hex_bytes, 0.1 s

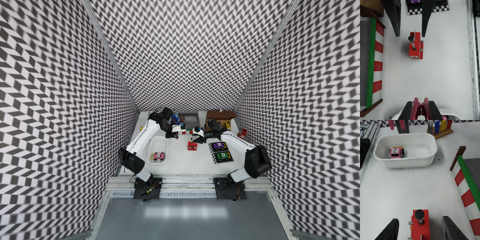R 105 719 399, -85 53 5, 6 0 100, 49. L -28 639 375, 53 85 0, -1 0 -100, 18. Camera 896, -1 77 63, 100 1 0

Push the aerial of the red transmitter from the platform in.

81580381C800800800884800800800800800800E16
